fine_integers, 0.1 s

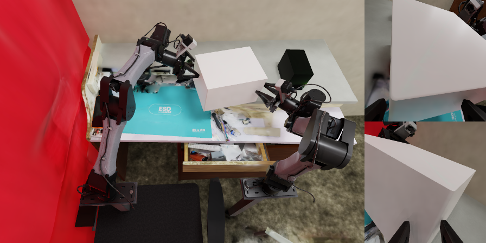R 337 -296 193, 67 74 0, 71 -64 28, 38. L 436 -42 206, -18 -93 -33, -95 8 30, 92. Camera -191 45 861, 50 -3 -86, -4 -100 1
33683,-29555,19263,-16780,-10532,-19128,3803,43601,-4189,20552,14822,-13024,6994,9200

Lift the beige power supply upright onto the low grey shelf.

33503,-29802,19751,-16756,-10760,-19266,3720,43631,-4733,18955,14653,-12920,6752,9138
